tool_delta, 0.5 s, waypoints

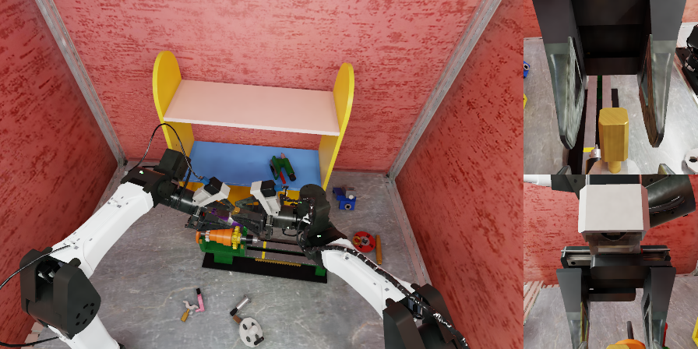R -41 568 377, -99 3 14, 15 2 99, 38. L -66 599 379, 90 40 -14, -14 -2 -99, 52. Camera 882, 2 75 66, 100 -3 0

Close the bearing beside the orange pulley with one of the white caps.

R500500500500500500462 L500500500500500500459
